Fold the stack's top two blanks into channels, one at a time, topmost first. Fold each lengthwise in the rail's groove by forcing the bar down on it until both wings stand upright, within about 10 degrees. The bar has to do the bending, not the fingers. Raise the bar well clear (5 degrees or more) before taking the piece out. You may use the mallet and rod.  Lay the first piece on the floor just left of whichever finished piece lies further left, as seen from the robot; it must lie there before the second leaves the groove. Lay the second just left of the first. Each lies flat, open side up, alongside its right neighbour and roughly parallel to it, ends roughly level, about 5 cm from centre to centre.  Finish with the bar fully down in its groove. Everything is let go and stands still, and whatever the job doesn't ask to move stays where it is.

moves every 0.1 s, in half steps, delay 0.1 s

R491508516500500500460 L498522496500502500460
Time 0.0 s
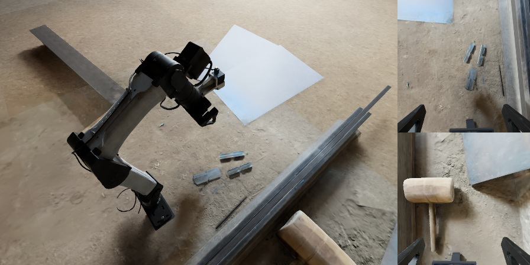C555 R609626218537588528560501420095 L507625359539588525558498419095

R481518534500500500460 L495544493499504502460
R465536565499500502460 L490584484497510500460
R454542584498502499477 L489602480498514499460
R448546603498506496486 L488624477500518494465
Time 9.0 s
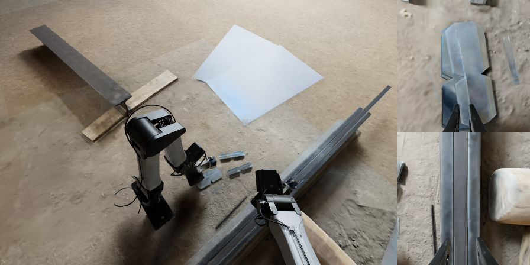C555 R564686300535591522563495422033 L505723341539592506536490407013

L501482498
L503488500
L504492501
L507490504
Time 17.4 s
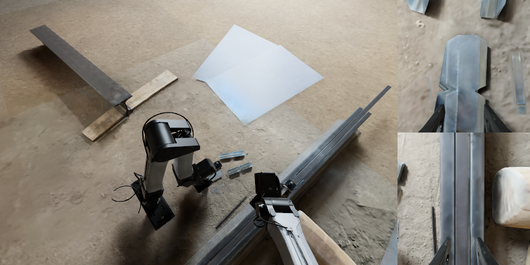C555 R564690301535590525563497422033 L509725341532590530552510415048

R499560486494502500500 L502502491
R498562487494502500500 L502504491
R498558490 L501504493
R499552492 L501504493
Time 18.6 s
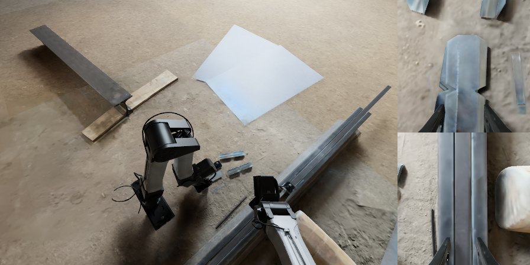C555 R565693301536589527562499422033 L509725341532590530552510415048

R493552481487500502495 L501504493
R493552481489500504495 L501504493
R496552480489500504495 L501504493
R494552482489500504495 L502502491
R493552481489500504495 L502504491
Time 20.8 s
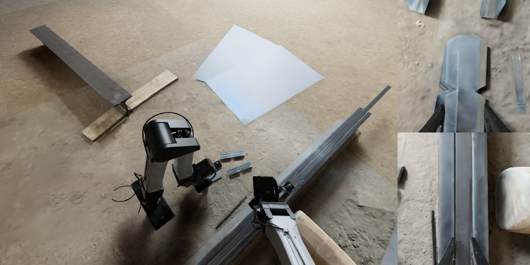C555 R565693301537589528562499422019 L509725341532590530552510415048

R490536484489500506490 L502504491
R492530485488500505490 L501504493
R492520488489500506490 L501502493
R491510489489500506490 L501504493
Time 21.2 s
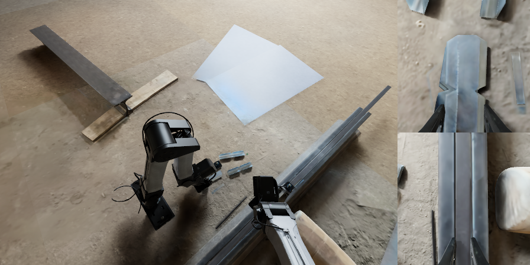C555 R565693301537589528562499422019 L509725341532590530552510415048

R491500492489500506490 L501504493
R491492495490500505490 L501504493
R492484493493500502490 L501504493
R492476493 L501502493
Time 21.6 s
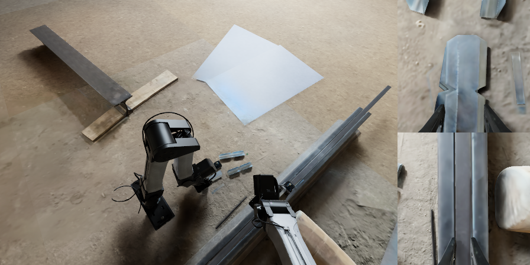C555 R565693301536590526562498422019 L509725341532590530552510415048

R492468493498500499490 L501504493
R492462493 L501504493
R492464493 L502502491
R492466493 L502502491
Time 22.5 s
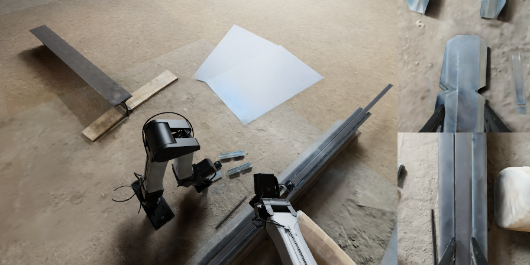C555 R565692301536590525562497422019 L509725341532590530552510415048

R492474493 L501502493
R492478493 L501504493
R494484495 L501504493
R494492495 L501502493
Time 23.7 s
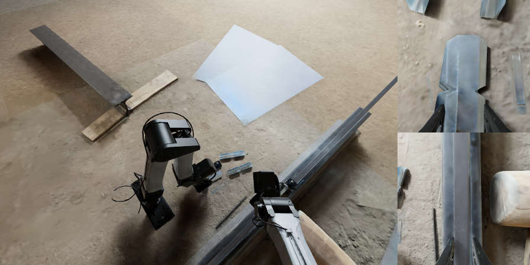C555 R563685298537590523562494422039 L509725341532590530552510415048

R508516515506500500500 L502502491
R519534521507502498500 L501504493
R519544521507502498500 L501504493
R517542523507502498500 L501504493
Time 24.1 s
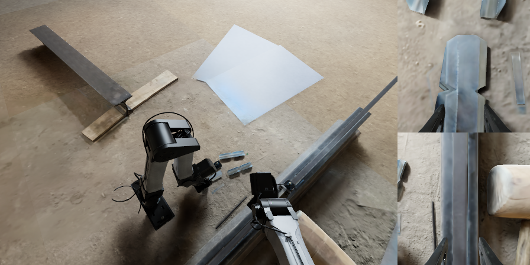C555 R561684297537590523563494422039 L509725341532590530552510415048

R519540524507500498500 L501502493
R518536526507500498500 L501502493
R519536524507500498500 L501504493
R519536524507500498500 L502504491
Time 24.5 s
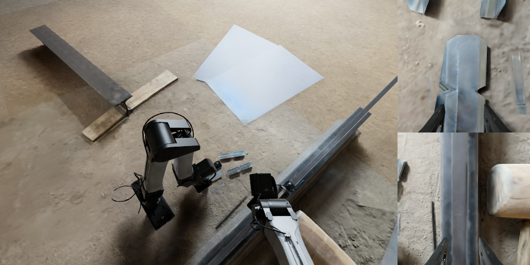C555 R561684297537590523562494422039 L509725341532590530552510415048

R519536524507500498500 L501504493
R516532524507500498500 L501504493
R513526525506500500500 L501502493
R511520520 L502502491
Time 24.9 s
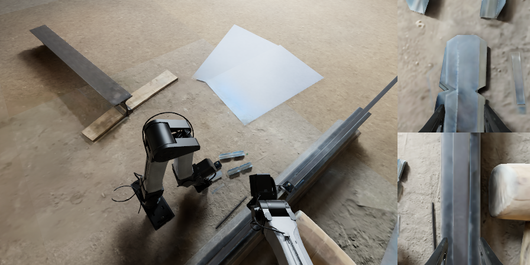C555 R562687298537590524563495422039 L509725341532590530552510415048

R508512515 L502504491
R504502511 L501504493
R499498507 L501502493
L501502493
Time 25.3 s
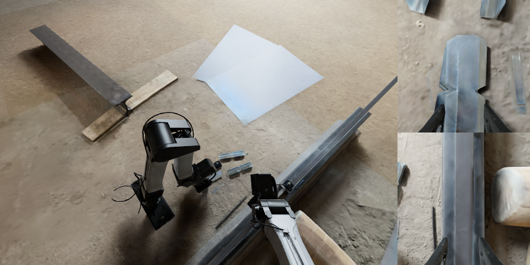C555 R563689300538589526563497422039 L509725341532590530552510415048

L501504493
R498500499500500500461 L501492496
R498500499500500500461 L501482496497500500500
R497496500500500500482 L501460496500502500500
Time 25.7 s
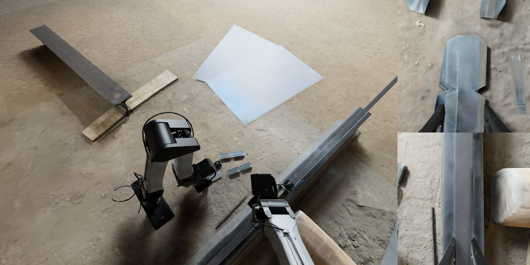C555 R563689300538589526562496422019 L509725340532590530551510415048

R494490500503500500481 L503440497
R496478499503500497481 L505420494
R496464499504500495490 L500414484
R497444497508500491490 L496424480
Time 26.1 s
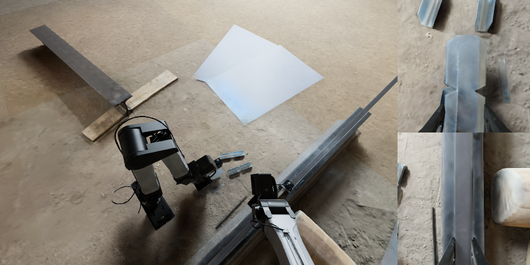C555 R563689300538589526562496422019 L511714339537588530550508414048

R495424496510500488490 L487436481498496509500
R494398495513500485490 L480456486498494511500
R491374492517500480490 L482464490499494510500
R487348491521500476490 L490472497500494506500
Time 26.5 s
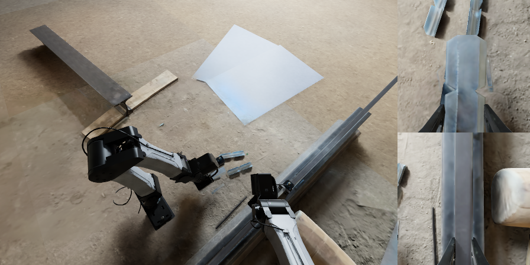C555 R563688300538589526562496422019 L510706336534590528549509414048

R484326488523500473490 L497474500503494503500
R479314485523500473490 L503478505504496498500
R476306482523500473490 L509478508504496495500
R473310479520500477490 L514476512505496494500
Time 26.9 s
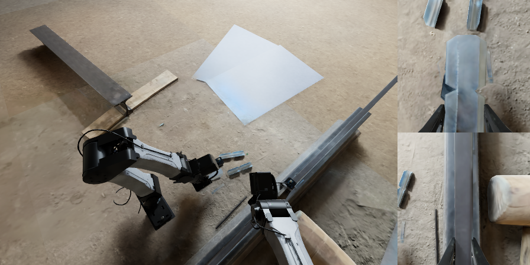C555 R563678300544585529562495421019 L508706335530591527550510414048

R471318478518498482490 L516476512507496492500
R470336480516498487490 L516476512505496491500
R471352478516498490490 L516478509505498491500
R473374479514498493490 L510488506504498495500
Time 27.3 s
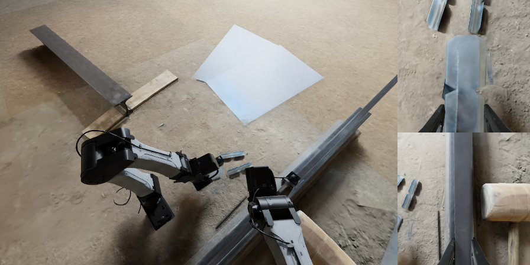C555 R561664299549582530561493421020 L509704336532590529551510414048

R476392482515496495490 L503496503
R479408485514496496490
R479406487515496495490
R479406487515496495490
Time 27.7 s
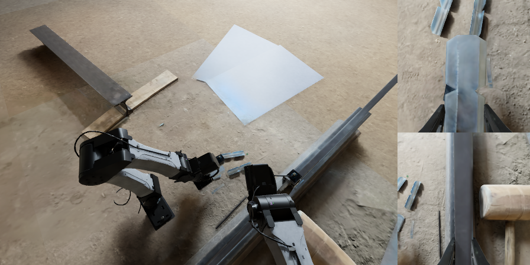C555 R560662298549582530561493421020 L510703336533589531552510415048

R479408487515496495490
R479406487515496495490
R479406487515496495490
R479408487514496496490
R479408487514496496490
R485434490507498498521
R492462493500500500521
R493446496500500500518
R501446496
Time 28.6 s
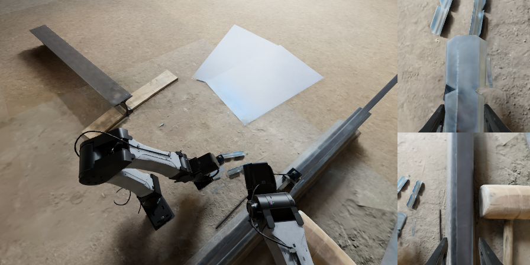C555 R559658298549582531561493421039 L510703336533589531552510415048

R517434477497502503500
R532428459496502505500
R554450422491500511500 L517490504493498496500
R573460394491500513500 L536480507488498492500
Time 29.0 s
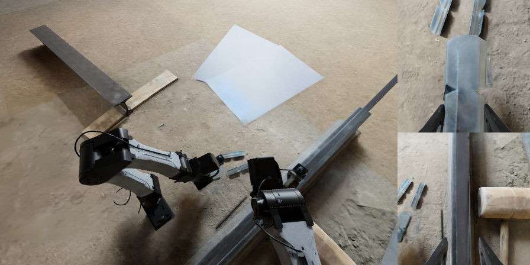C555 R562652296547583528561492421039 L510703336532590530552510415048

R578464375494498516500 L570462513476496485500
R574468377497496519500 L593448517469492478500
R559476398498492517500 L613438518460490473500
R549486415498490517500 L622434515454492471500
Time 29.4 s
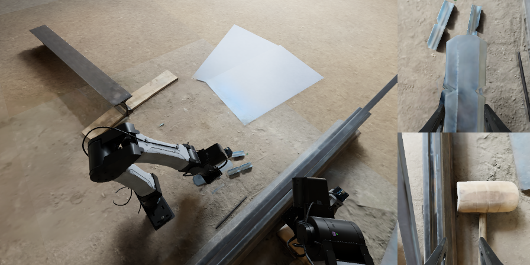C555 R578649276541589522558494419039 L524696340539589522555496417048

R533488436500490513500 L627432512448492471500
R526488448501490511500 L628432510445492472500
R515484461502490507500 L628432507444490470500
R512484468503492505500 L625430507442490469500
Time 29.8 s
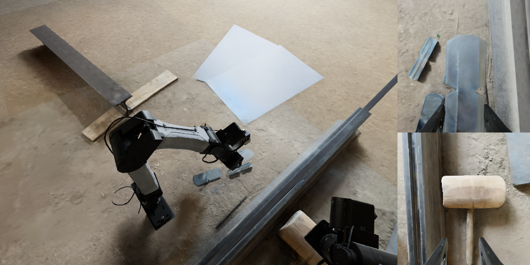C555 R584650267534592520560495420039 L546684346552585506557471424048

R504482477503494503500 L621440494444490470500
R499482483503496503500 L621446482445492472500
R495482488 L613472442457496479500
R495482488 L611492411468498485500
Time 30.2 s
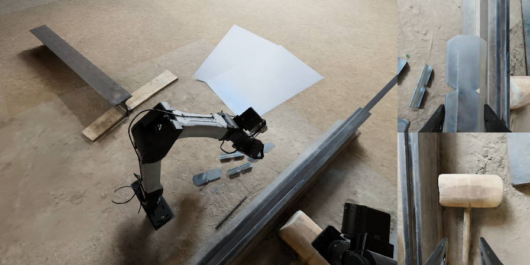C555 R585650265532592521562496422039 L564677347563577492557447437048

R496482489 L599508390482500490500
R496482489 L590514398492500493500
R498484490 L576516433504494498500
R498488493 L569514454511492502500
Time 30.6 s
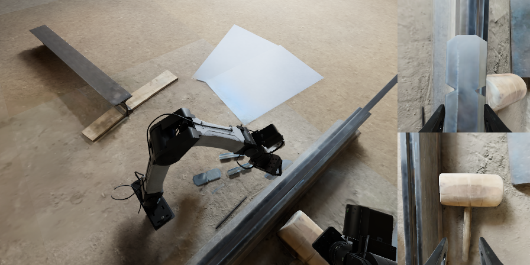C555 R585648264532592522562497422039 L578681327562577484555443439048

R500494497 L557514470516492503500
L545514478516494506500
L530516484515494507500
L522518490512494508500
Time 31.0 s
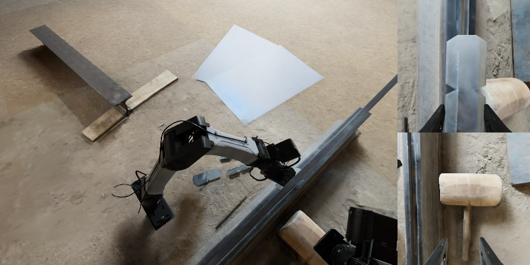C555 R585648263532592522562497422039 L586683321561579491557449435048

L512516495509496508500
L510514498508496507500
L507510501505498504500
L507506501
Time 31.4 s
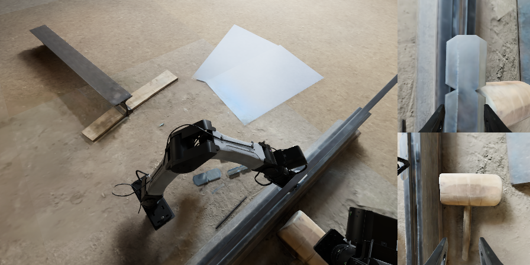C555 R585648263532592522562497422039 L587685320558581495559453434048

L504504501
L504504501
L504502501
L506502500
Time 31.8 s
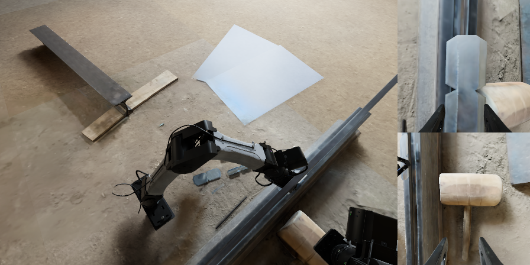C555 R585647263532592522562497422039 L587685320558582496560454434048

L506502500
hold
hold
hold
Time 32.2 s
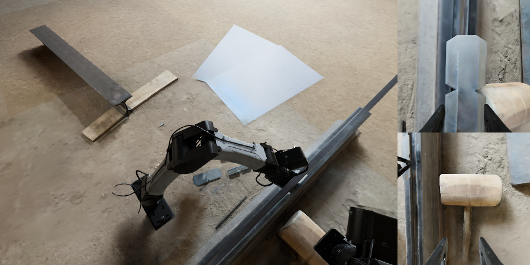C555 R585648264532592522562497422039 L588686320558582495560454434048

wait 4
L500504500
L500508500
L500510500
L500512500500502500500
L500510500
L500508500
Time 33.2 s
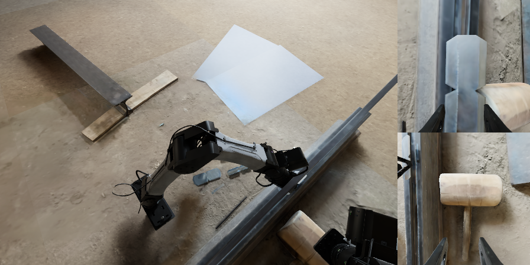C555 R585648264532592522562497422039 L588687320557582495560455434048

L500504500
hold
L498504499
hold
L497504500
L496506499
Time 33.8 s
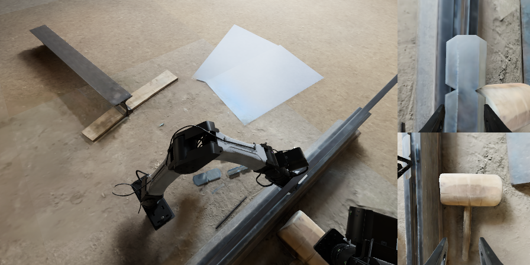C555 R585648264532592522562497422039 L589687320558581496560454434048

L494506500
L496502502
hold
hold
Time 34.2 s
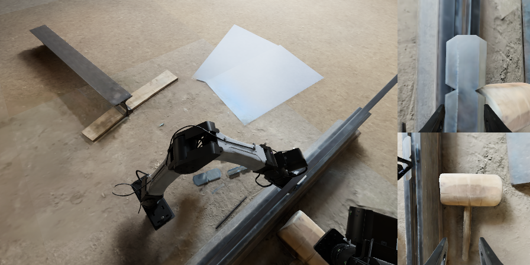C555 R585648264532592522562497422039 L588688320557582495559455434048

hold
hold
L500498500500500500514
hold
hold
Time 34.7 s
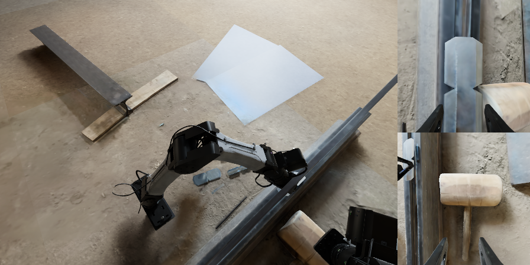C555 R585648264532592522562497422039 L588688320557582495559455434061

L500498500500500500491
L500498500500500500490
L500498500500500500494
hold
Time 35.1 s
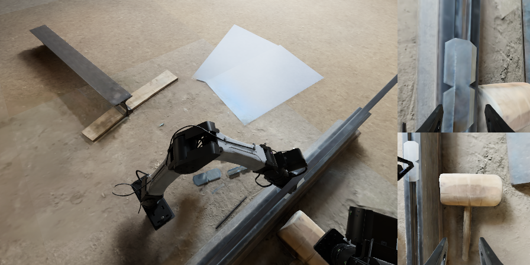C555 R585648264532592522562497422039 L588688320557582495559455434052

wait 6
L500500500
L500504500
L500506500
L500508500
L500508500
L500508500
L500508500
L500508500
L500508500
L500508500
L500506500
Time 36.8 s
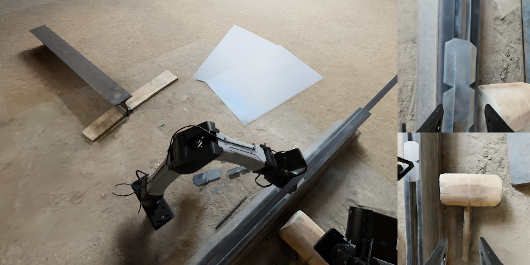C555 R585648264532592523562497422039 L588688320558581495559454433052

L500506500
L497508500
L497506500
L498506499
hold
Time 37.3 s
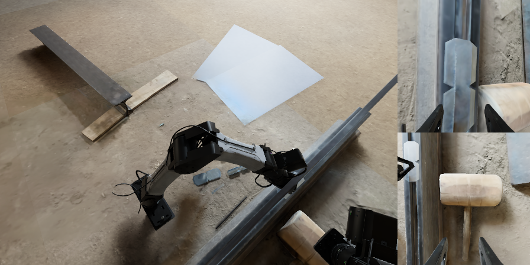C555 R585648264532592523562497422039 L588688320558582495559454433052

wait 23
L501500498
hold
hold
hold
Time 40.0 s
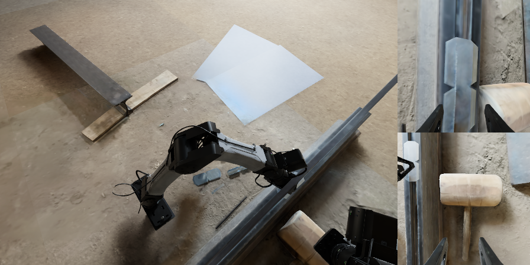C555 R585648264532592523562497422039 L588689320557582495559455433052

hold
hold
hold
L501500498
L503500497
L503500497
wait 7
L500496497
L501492498501500498500
L501490498
L502488501
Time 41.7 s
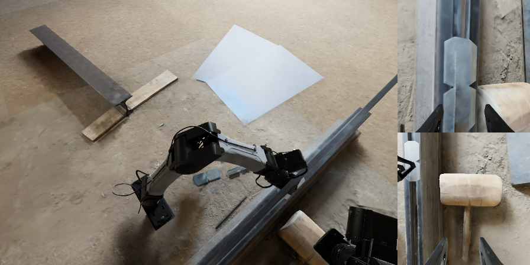C555 R585648264532592523562497422039 L588689319557582495559455433052

L502486504
L502486504
L502488504
L502488504
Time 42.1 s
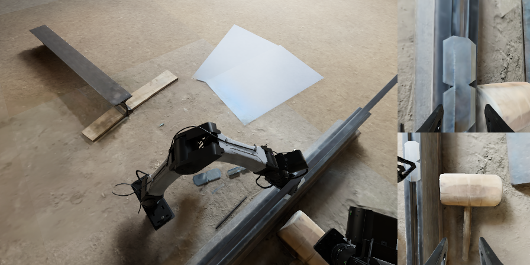C555 R585648264532592523562497422039 L588688319557582495559455433052

L502488504
L502488504
L502488504
L502488504
L502490504
L502490504
L502490504
L502490501
L502490501
L502490501
L502490501
L503490500
L502492501
L502494501
hold
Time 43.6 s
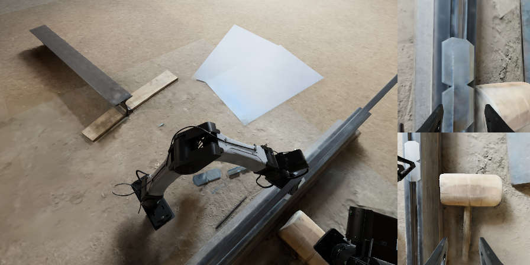C555 R585648264532592523562497422039 L589687319558581495559454433052

hold
hold
hold
R500500500500500500470 L495496506
R500500500500498500470 L490490512
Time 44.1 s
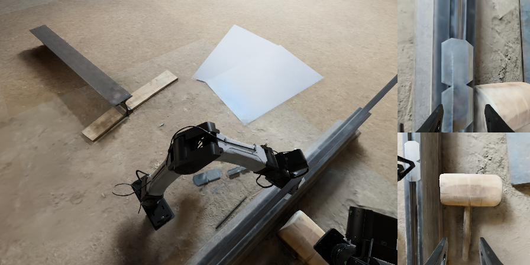C555 R585648264532592523562497422026 L589687319558581495559454433052

R500500500500498500484 L477482527491500492500
L464476542483502486500
L440482573479502485500
L430484588479504482500
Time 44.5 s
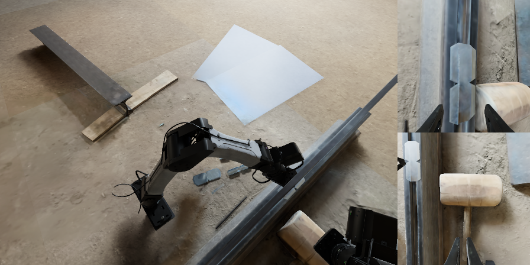C555 R585647264532592523562497422010 L583682326562578493559448438052

R487502512 L424492595489508485500
R475502526499500502500 L419498594498510490500
R454504550498502506500 L427502582504514493500
R436506569495502506500 L432506570505514497500
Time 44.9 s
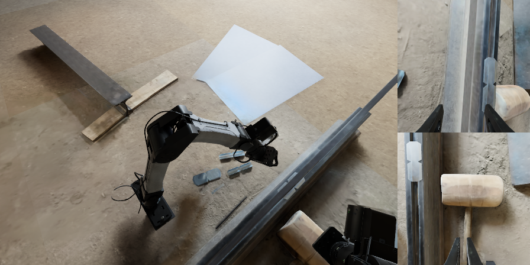C555 R583647267531592524563498423010 L570680346566575493558443441052

R421512580491504508500 L443512551506516500500
R414514579489506509500 L449516538504514501500
R414514579488508508500 L457520519500514503500
R413514573487510510500 L462520510499512504500
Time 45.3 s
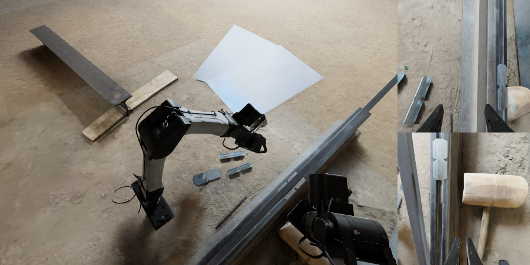C555 R569648285526594523566500425010 L563679356567574496556445438052

R421520561485510508500 L473518501497512503500
R430528548484510507500 L478518495497510503500
R452544516483510504500 L484516491496508502500
R471556497485508503500 L486516488496508502500
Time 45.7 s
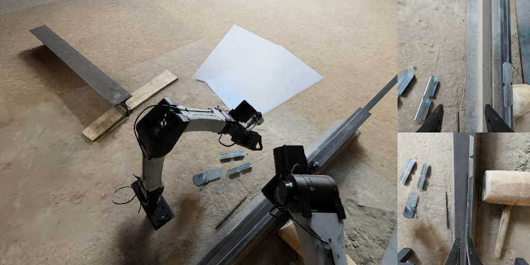C555 R558650298524595521564501424010 L561679358567574495555446436052

R486554480486506501500 L488516487496506502500
R493544486492506501500 L488516487496506502500
R492520493 L488518487495506503500
R493504496 L489518488495506503500
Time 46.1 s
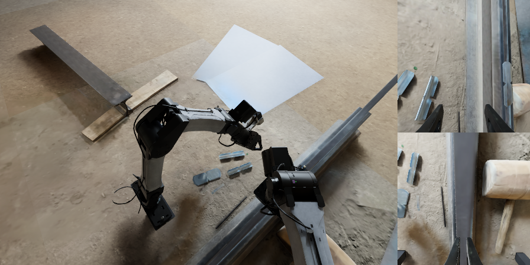C555 R557660296523596514563496422010 L561679358567574494554446436052

R492496493 L489516491496504502500
R492492491 L492512493
R494490489 L495508496
R493488486
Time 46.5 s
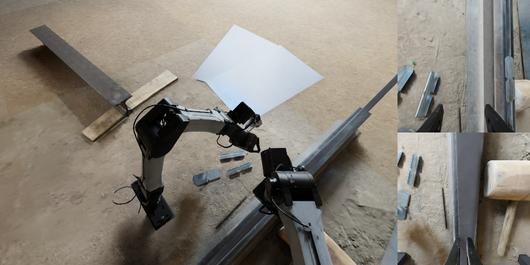C555 R557660297523596515562497422010 L559681356566575492554446436052

R493488486 L503498503
R492490488 L503498503
R495490490 L503498503
R498496493 L503498503
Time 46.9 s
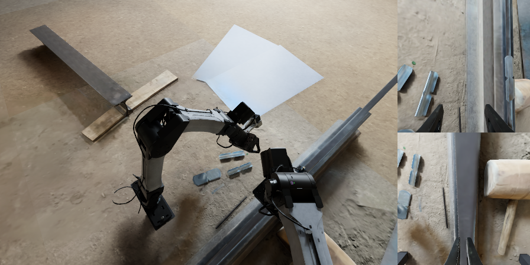C555 R556659297523596516562498422010 L559681356566575491554445436052

R501502493 L503498503
R501504496 L503500503
R503504497
hold
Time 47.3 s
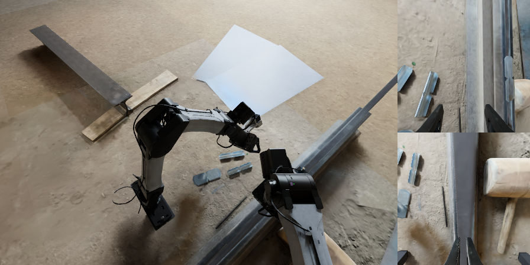C555 R556659296523596515562497421010 L560681356566575492553445436052

R500504500
R500508500501498498500
R502510501
R500508506
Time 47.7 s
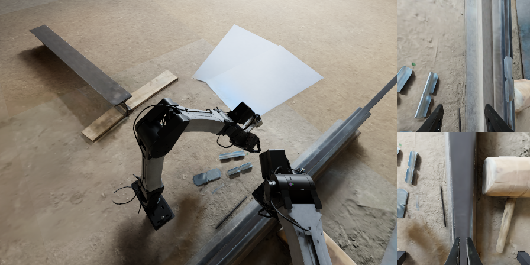C555 R556661294523596512562495421010 L560681356566574492553445435052

R502506513504498501500
R502510513
R504516514503500503500
R507526514499500504500
